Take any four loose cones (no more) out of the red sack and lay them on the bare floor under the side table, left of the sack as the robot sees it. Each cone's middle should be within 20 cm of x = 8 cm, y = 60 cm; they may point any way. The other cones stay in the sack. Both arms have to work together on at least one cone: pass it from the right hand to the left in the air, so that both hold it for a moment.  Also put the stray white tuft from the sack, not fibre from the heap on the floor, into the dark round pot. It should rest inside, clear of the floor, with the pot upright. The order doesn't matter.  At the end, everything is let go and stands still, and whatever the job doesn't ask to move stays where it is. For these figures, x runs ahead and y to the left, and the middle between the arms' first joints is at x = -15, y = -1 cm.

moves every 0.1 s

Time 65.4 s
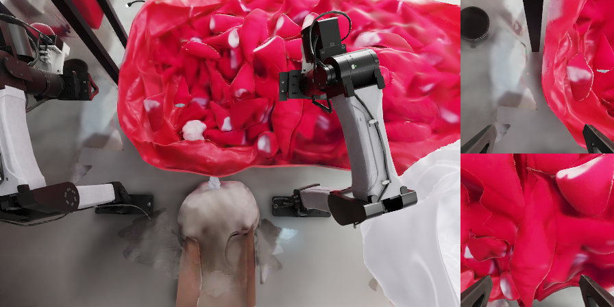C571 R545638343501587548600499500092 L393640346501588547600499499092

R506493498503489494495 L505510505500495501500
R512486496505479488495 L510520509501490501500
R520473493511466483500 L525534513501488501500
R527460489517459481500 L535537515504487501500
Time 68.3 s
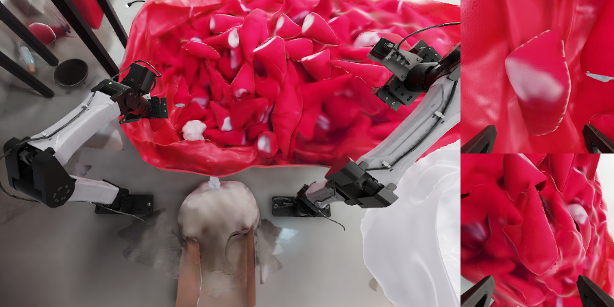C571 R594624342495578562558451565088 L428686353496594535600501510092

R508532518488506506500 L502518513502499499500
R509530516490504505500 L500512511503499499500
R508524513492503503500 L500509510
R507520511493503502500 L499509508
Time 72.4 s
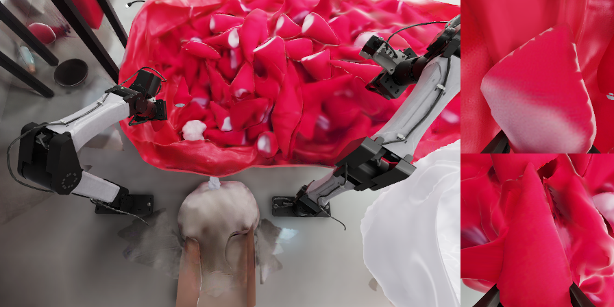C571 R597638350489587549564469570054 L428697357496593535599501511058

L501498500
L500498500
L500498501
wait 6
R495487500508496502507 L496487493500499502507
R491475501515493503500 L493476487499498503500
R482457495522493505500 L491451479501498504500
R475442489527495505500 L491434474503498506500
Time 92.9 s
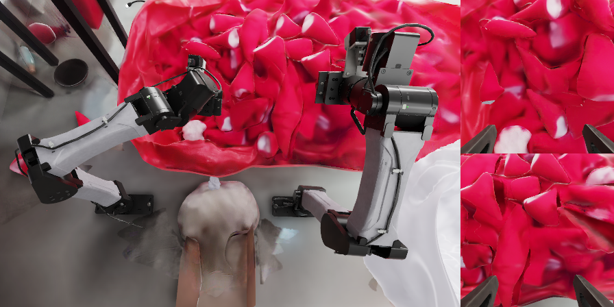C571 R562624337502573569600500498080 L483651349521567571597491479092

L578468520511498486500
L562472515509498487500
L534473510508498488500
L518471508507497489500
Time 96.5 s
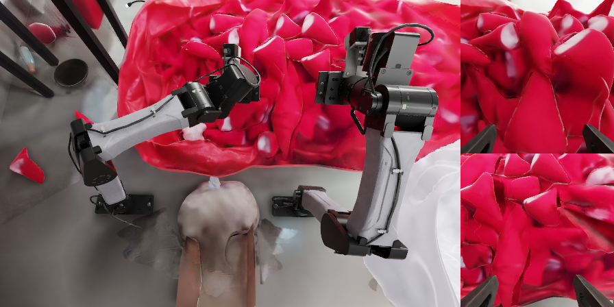C571 R562624337502573569600500498080 L506647359529554579595478479092

L511539512496502505500
L510538511496502505500
L510536511496503505500
L509537510496503505500
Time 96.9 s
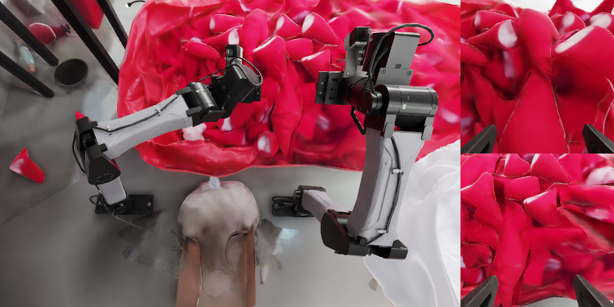C571 R562624337502573569600500498080 L508649360529554579595478479092

L509538509496502506500
L508537508496502506500
L507536507496502506500
L506533506496502505500
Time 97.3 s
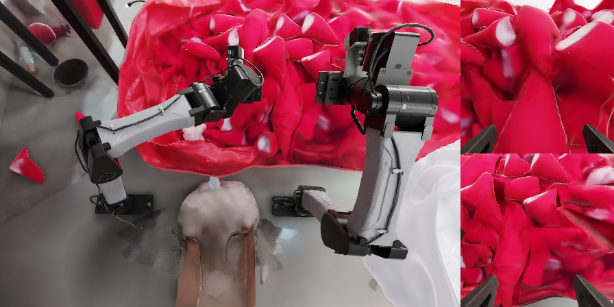C571 R562624337502573569600500498080 L508651361529554579595478479092

L506531506496502505500
L505532506496502505500
L505532506496502505500
L504529505496502505500
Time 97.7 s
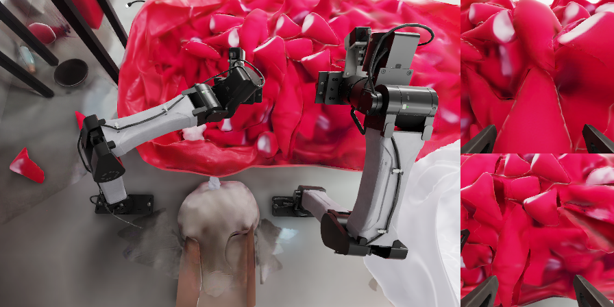C571 R562624337502573569600500498080 L509656362528556578596480479092

L503519502497502503500
L502506500
L501498500
L500496500
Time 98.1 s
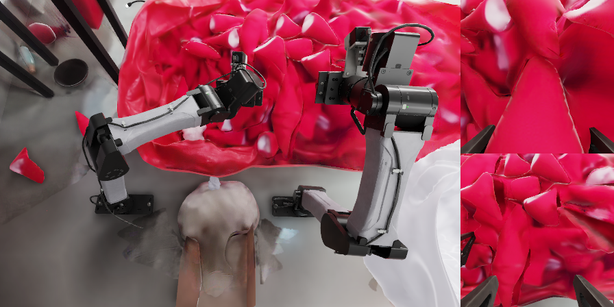C571 R562624337502573569600500498080 L510660362528558576596482478092

L500497500
L499497500
L499497500
L499497500
L499498500
L499498500
L499498500
L499498500
L499498500501500500494
L499498500501500500494
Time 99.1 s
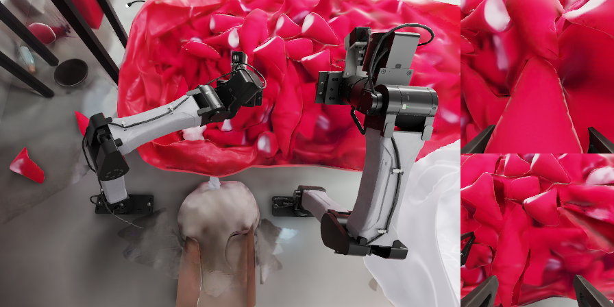C571 R562624337502573569600500498080 L510660362529558576596482478088

L499498500501500500489
L499497500501499500489
L499497500501499500489
L499496500501500500489
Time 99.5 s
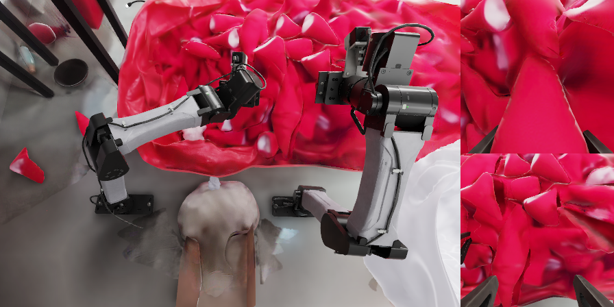C571 R562624337502573569600500498080 L510660362529558576596482478072

L499497500501500500489
L499497500501499500489
L499497500500499500489
L499497500500499500494
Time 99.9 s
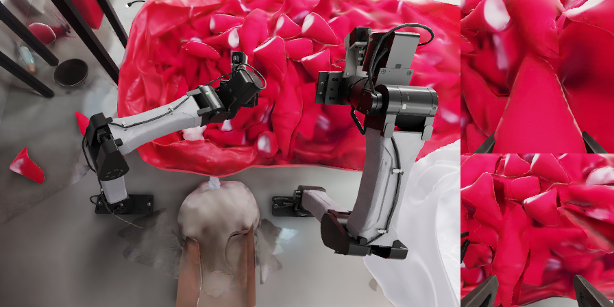C571 R562624337502573569600500498080 L510660362529558576596482478067

L499497500500499500494
L499497500500499500494
L499497500500499500504
L500497500
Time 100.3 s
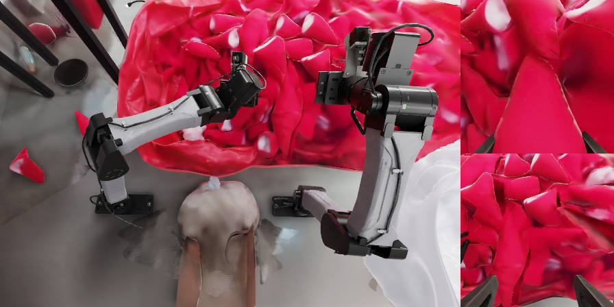C571 R562624337502573569600500498080 L510660362528558576596482478067

L500497500
hold
hold
L499503499
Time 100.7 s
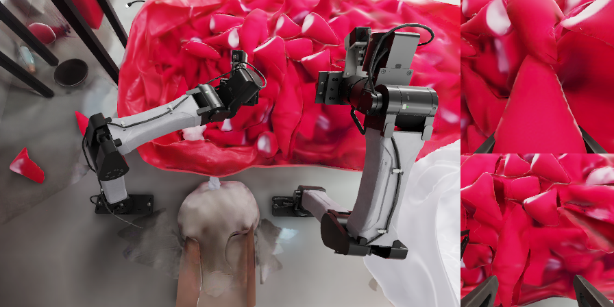C571 R562624337502573569600500498080 L510658363528558577596482478067

L499503499
L500502500
hold
hold
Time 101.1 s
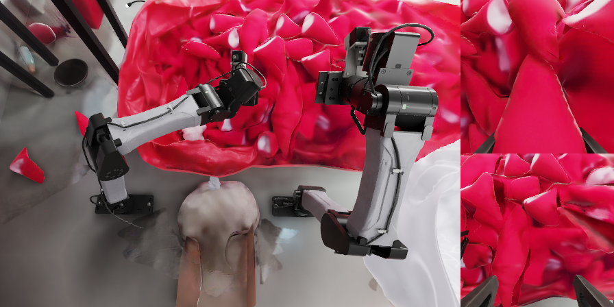C571 R562624337502573569600500498080 L509659362528558577596482478067

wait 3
L495495492499500501507
L489488485499498502500
L472476473497497502500
L456462464497496501500
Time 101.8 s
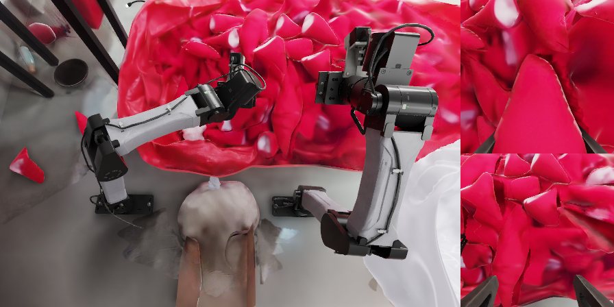C571 R562624337502573569600500498080 L506658359524561575597485481067

L435465463496495499500
L418481468494493500500
L409506475491492504500
L409520481489492507500
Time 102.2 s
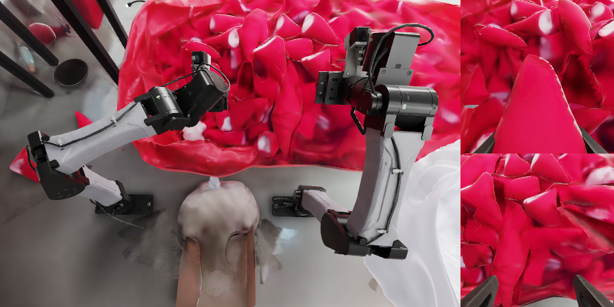C571 R562624337502573569600500498080 L486646350523561576597481486067

L411526482487493507500
L413524478487495506500
L416522476486497504500
L418522475486499504500
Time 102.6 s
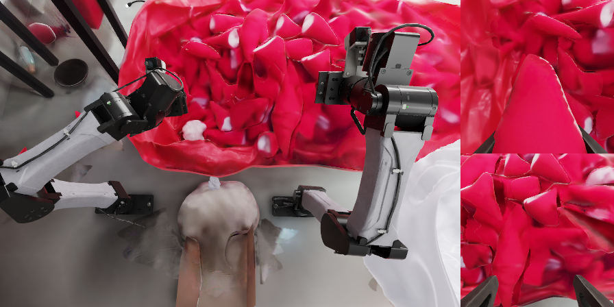C571 R562624337502573569600500498080 L453650346510569572599484502067

L421523475486501505500
L425526473485504505500
L429525475487505505500
L431525477488507504500
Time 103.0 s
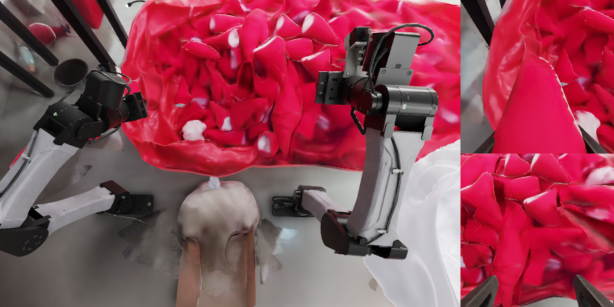C571 R562624337502573569600500498080 L424652342502575567598486513067

L432524483491505504500
L432524489493504504500
L431526496496501505500
L429526501498499506500
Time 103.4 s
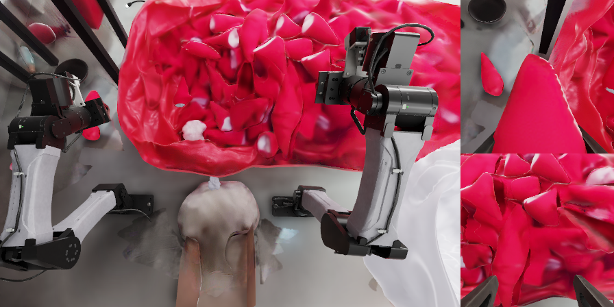C571 R562624337502573569600500498080 L397657338489578561596492527067

L427525509503496507500
L423521517507493508500
L421523524510490509500
L418523527512488510500
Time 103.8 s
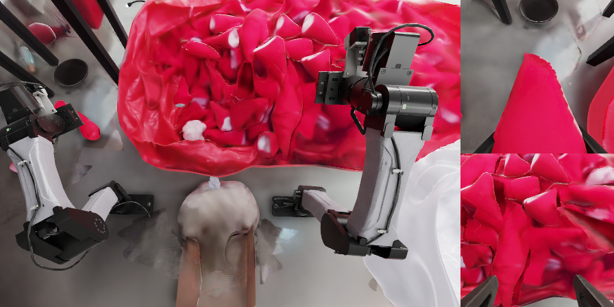C571 R562624337502573569600500498080 L365667337469578554587499550067

L418524529513487511500
L416520529515485513500
L415518530516485515500
L413519528516484516500
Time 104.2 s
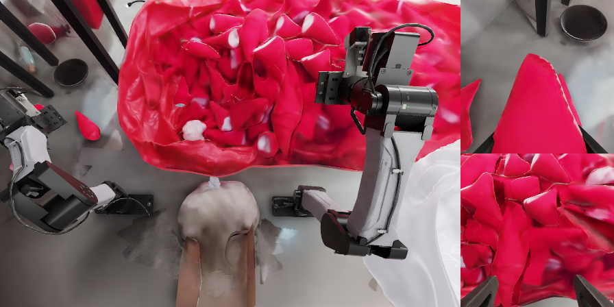C571 R562624337502573569600500498080 L340678342454573551576502566067

L420528525517486516500
L427536523517488517500
L450550516515494514500
L467556512513498513500
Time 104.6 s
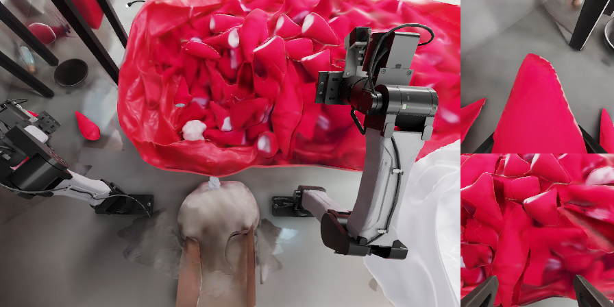C571 R562624337502573569600500498080 L322694346443566549567503574067

L483544507511500510500
L490530507509501508500
L492514506508501507500
L495511504507501506500
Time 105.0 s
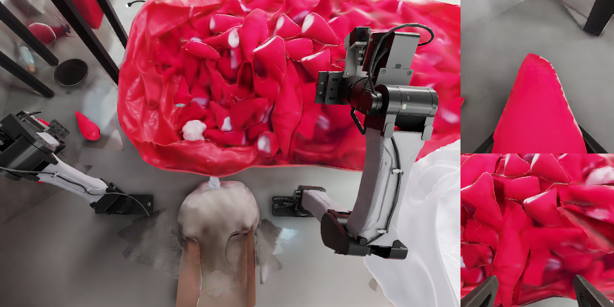C571 R562624337502573569600500498080 L319710346440563550566503576067

L499510500505501503500
L502508499503502502500
L502503499503502502500
L502502500503502502500
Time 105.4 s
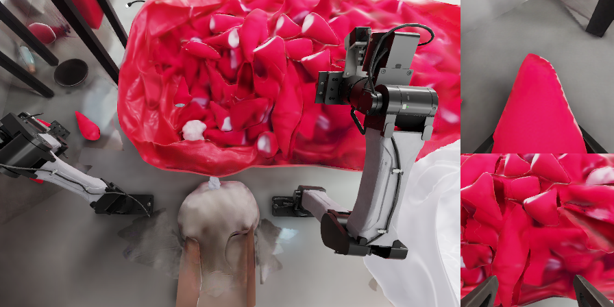C571 R562624337502573569600500498080 L317712347438560551565503576067

L503504499503502501500
L504505499
L504505499
L503502502
